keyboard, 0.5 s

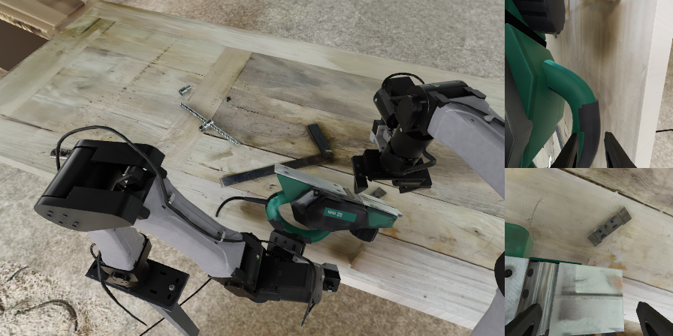R 263 570 358, 0 100 4, 100 0 -1, 92. L 92 663 274, 46 61 65, -21 78 -59, 27. Camera 705, 0 81 58, 100 0 0

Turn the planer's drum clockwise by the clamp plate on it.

R> s1 L> x1
